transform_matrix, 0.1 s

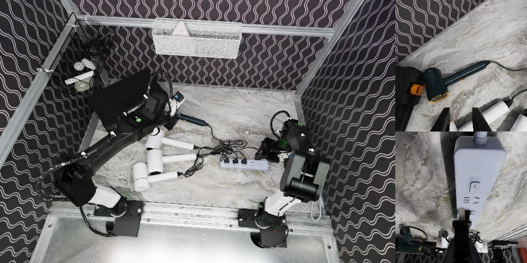R 259 -288 93, 2 49 -87, -100 -1 -3, 13. L 364 91 239, 68 -36 -63, -60 -78 -20, 27. Camera -163 -30 988, 51 2 -86, 7 -100 1
right matrix: 0.021 -1.000 0.018 0.259 -0.873 -0.010 0.488 -0.288 -0.488 -0.026 -0.873 0.093; gripper: 0.013
left matrix: 0.423 -0.595 0.683 0.364 -0.513 -0.779 -0.361 0.091 0.747 -0.198 -0.635 0.239; gripper: 0.027

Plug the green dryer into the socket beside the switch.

right matrix: 0.021 -1.000 0.017 0.257 -0.857 -0.009 0.515 -0.283 -0.515 -0.025 -0.857 0.090; gripper: 0.000
left matrix: 0.499 -0.642 0.582 0.347 -0.504 -0.761 -0.408 0.101 0.705 -0.090 -0.703 0.216; gripper: 0.026
